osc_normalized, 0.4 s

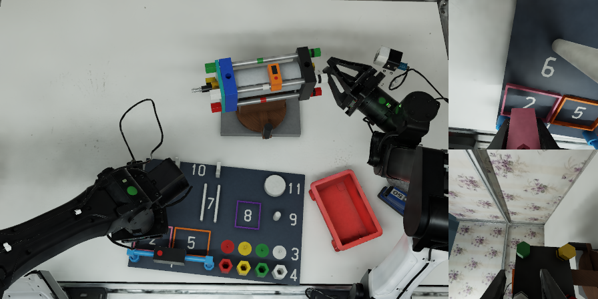R 445 -237 181, 68 73 5, 6 1 -100, 35. L 147 128 57, -1 1 -100, 16 -99 -1, 24. Camera -23 -23 990, 34 0 -94, 1 -100 1

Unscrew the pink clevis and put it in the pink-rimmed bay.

[0.000, 0.000, 0.000, 0.000, 0.000, 0.000, 0.22, -0.010, -0.004, -0.101, -0.025, -0.001, 0.020, 1.00]
